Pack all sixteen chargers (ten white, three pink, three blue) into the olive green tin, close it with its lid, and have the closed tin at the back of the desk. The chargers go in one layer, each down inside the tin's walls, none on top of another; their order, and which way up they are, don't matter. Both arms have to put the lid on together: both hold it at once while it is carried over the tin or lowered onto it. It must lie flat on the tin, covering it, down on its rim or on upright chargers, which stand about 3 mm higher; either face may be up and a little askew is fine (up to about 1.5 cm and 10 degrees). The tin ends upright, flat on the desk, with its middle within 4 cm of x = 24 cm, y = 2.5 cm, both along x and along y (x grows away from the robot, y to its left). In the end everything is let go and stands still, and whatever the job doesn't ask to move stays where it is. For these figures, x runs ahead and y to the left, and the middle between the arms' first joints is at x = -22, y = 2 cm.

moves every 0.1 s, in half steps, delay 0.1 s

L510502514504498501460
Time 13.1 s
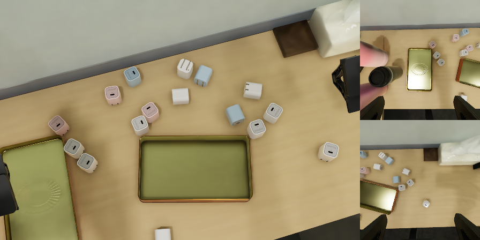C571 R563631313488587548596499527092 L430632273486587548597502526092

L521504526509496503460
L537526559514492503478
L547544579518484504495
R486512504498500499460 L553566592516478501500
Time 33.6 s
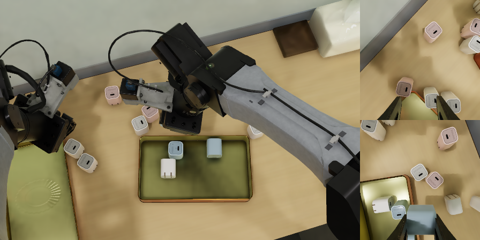C571 R490687312465594504511500599034 L439689314526590535583498445047

R456498394503482499490 L487514521516546495500
R472500421503488499490 L510534508510532495500
R493518459501498496490 L518538498504518493500
R506538481502502494490 L520540492500512494500
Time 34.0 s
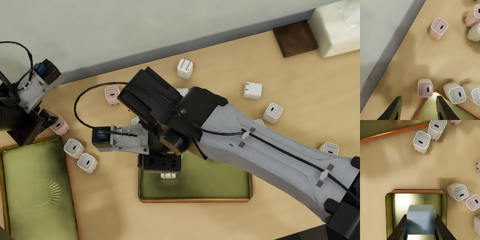C571 R481687295464593498498501600034 L433690318533587536570503429047

R512538489500504494490 L518534489496508492500
R514536490501502492490 L517528489496506492500
R510526491500502494490 L516524491496504492500
R510524489500502494490 L516524491496504492500
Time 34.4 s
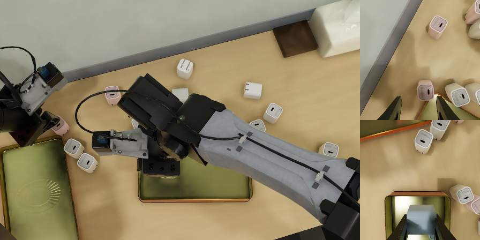C571 R481690295464593499498500600034 L433692318534587536568503427047

R512524489499502491490 L516524491496504492500
R512524489499502491490 L516524491496504492500
R510522489500502494490 L513518492496504492500
R510522489500502494490 L510510497
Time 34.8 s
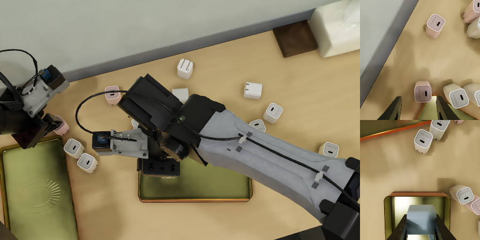C571 R481690295464593499498500600034 L434694317536587534568501426047

R510518491500502494490 L505504498
R506510496 L503500499
R503504499
R503504499
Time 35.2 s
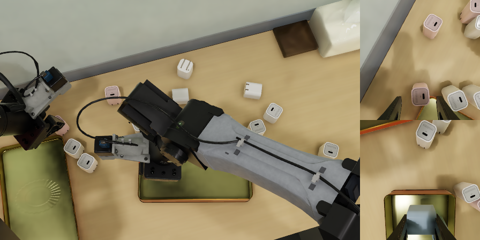C571 R482692294466594500499500600034 L435695317538586534567500426047

hold
hold
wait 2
R496508499 L494508506488494515500
R492516497 L487518514476488532500
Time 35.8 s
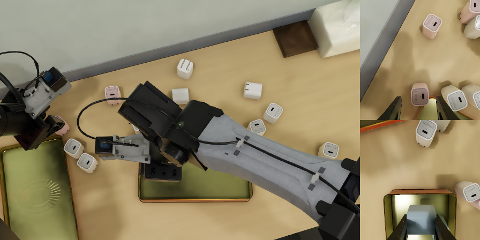C571 R482693294467594500499500600034 L435695317538587533567499426047

R495534496 L486540510477488530500
R497550497 L491554501487490521500
R503556497 L487544495494490513500
R505554498 L489536488492492506500
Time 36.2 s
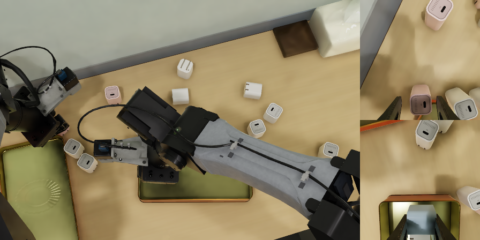C571 R481698294465594501499499600034 L436702317528593525568499427047

R505538498 L489520494494492504500
R505528498 L490510499498494506500
R503516499 L489494507502494505474
R502510501 L487480513504494506474
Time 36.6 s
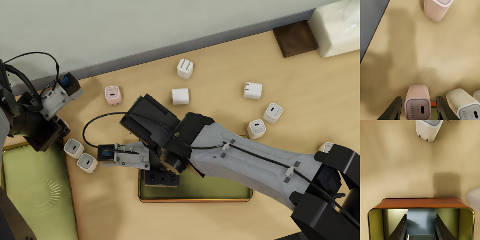C571 R481703293466594500499500600034 L435705316527593523568498427040

R496496505499500502514 L487480513504494506488
R489482509502500505507 L489480513504494506492
R489484509 L489480513504494506492
R490484509 L487480513504494506492
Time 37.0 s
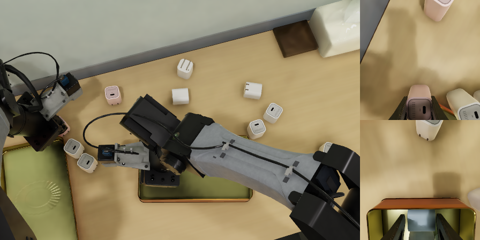C571 R481704293466594500499500600042 L435705316527593524569498427029

R490484509 L487480513504494506490
R489484509 L487480513504494506490
R489484509 L488460511506494506490
R490484509 L490440509507496504490
